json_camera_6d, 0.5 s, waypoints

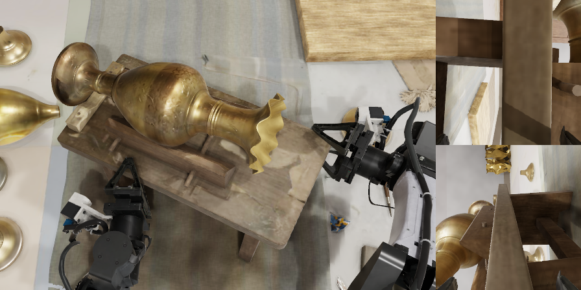R 184 -10 823, -86 -41 31, 7 50 86, 71. L -156 56 813, 0 -86 51, -2 -51 -86, 80. Camera 970, 3 -45 -89
{"right": {"position": [0.184, -0.010, 0.823], "rotation": [0.506, -0.764, 0.400, 0.072, 0.500, 0.863], "gripper": 0.071}, "left": {"position": [-0.156, 0.056, 0.813], "rotation": [-1.000, 0.005, 0.015, -0.015, -0.509, -0.860], "gripper": 0.080}}

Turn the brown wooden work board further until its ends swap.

{"right": {"position": [0.184, -0.013, 0.828], "rotation": [0.500, -0.758, 0.419, 0.063, 0.514, 0.855], "gripper": 0.000}, "left": {"position": [-0.155, 0.039, 0.804], "rotation": [-1.000, 0.013, 0.023, -0.027, -0.480, -0.877], "gripper": 0.000}}
